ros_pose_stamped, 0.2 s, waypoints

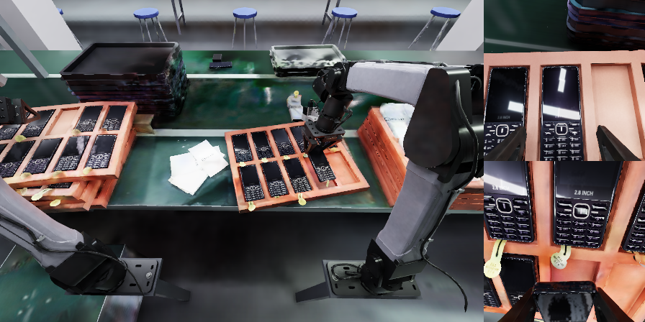R 356 -232 75, -4 7 -100, 25 -97 -8, 55. L 386 657 175, 65 8 -76, 13 -99 1, 73. Camera -70 -4 557, 61 1 -79, 1 -100 -1
right_pose: {position: {x: 0.3557, y: -0.2318, z: 0.0753}, orientation: {x: -0.991, y: -0.125, z: 0.014, w: 0.039}}
right_gripper: {position: 0.0555}
left_pose: {position: {x: 0.3860, y: 0.6573, z: 0.1748}, orientation: {x: -0.936, y: -0.064, z: -0.347, w: 0.018}}
left_gripper: {position: 0.0729}

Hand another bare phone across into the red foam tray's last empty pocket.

right_pose: {position: {x: 0.3558, y: -0.2318, z: 0.0752}, orientation: {x: -0.991, y: -0.125, z: 0.014, w: 0.039}}
right_gripper: {position: 0.0487}
left_pose: {position: {x: 0.3851, y: 0.6569, z: 0.1732}, orientation: {x: -0.936, y: -0.065, z: -0.345, w: 0.018}}
left_gripper: {position: 0.0726}
